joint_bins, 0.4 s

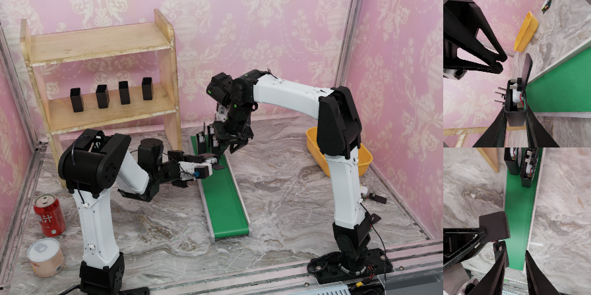R joints 39 107 103 -68 1 33, 329 -47 176, 24 17 -96, 12 -98 -15, 32. L joints -27 98 35 48 32 75, 339 29 134, 48 -85 -21, -43 -2 -90, 28. Camera -587 152 852, 80 -16 -58, -20 -98 0

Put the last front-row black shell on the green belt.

107 113 104 131 142 154 83 110 143 117 174 77 71 58
